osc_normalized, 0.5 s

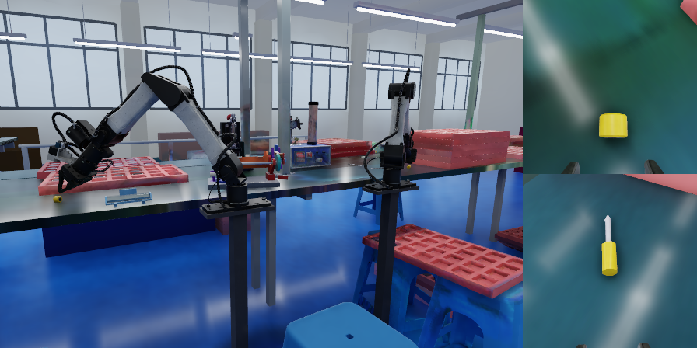R 275 -705 46, 44 -73 -52, -86 -52 0, 29. L 328 778 52, 39 59 -71, 85 -52 3, 37. Camera -882 649 288, 89 -42 -18, -43 -90 0

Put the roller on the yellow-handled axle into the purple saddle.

[0.136, -0.219, -0.156, 0.010, 0.005, 0.041, 0.36, 0.068, 0.097, -0.128, 0.002, 0.022, -0.023, 0.20]
